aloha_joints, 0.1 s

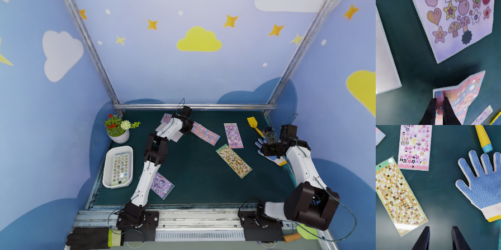R joints -18 77 62 -51 -10 -21, 306 -367 155, 44 4 -90, 9 -100 0, 28. L joints -24 148 130 -46 5 -80, 546 43 31, 38 -27 -89, 72 -51 46, 10. Camera -123 65 893, 64 -1 -77, 0 -100 1
[-0.421, 2.585, 2.267, -0.798, 0.093, -1.396, 0.11, -0.319, 1.352, 1.083, -0.885, -0.176, -0.374, 0.31]

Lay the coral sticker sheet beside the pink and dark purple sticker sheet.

[-0.422, 2.586, 2.255, -0.798, 0.092, -1.395, 0.03, -0.319, 1.352, 1.083, -0.885, -0.176, -0.374, 0.30]
